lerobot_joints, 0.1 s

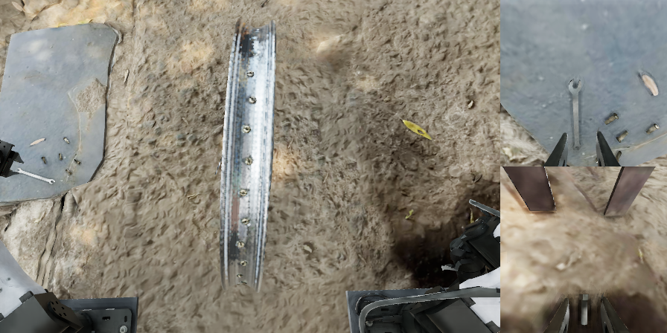R joints -53 142 34 5 52 95, 3 -531 12, -70 -38 -61, -56 81 14, 29. L joints 41 175 133 -46 8 -30, 404 631 -62, 11 -6 -99, 94 -32 13, 25. Camera 60 -1 870, 33 -2 -94, -3 -100 1
{"right_j1.pos": -52.6, "right_j2.pos": 141.7, "right_j3.pos": 34.1, "right_j4.pos": 5.3, "right_j5.pos": 52.3, "right_j6.pos": 94.8, "right_grip.pos": 31, "left_j1.pos": 40.7, "left_j2.pos": 175.0, "left_j3.pos": 133.0, "left_j4.pos": -45.9, "left_j5.pos": 7.6, "left_j6.pos": -30.4, "left_grip.pos": 28}

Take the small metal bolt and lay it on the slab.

{"right_j1.pos": -54.5, "right_j2.pos": 137.0, "right_j3.pos": 32.1, "right_j4.pos": 5.3, "right_j5.pos": 48.4, "right_j6.pos": 91.5, "right_grip.pos": 33, "left_j1.pos": 40.7, "left_j2.pos": 175.0, "left_j3.pos": 133.0, "left_j4.pos": -45.9, "left_j5.pos": 7.6, "left_j6.pos": -30.4, "left_grip.pos": 28}
